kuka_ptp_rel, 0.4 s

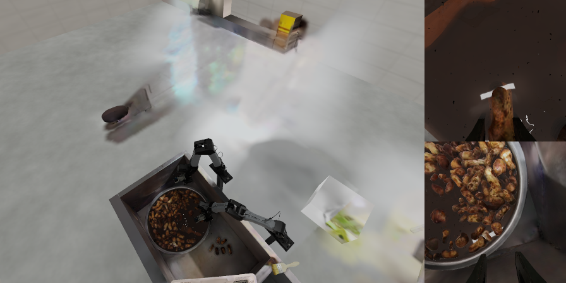R joints -31 106 30 9 -8 -17, 273 -440 -72, 40 -9 -91, -22 -98 0, 34. L joints -62 183 132 -27 -17 -50, 297 -149 -276, 35 -4 -93, -17 -98 -2, 27. Camera 532 257 1447, -37 -47 -80, -78 62 0

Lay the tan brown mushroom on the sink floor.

R: GRIP(33.3)
L: PTP_REL {A1 0.97, A2 -9.23, A3 -13.04, A4 2.67, A5 0.10, A6 1.09}
L: GRIP(23.4)
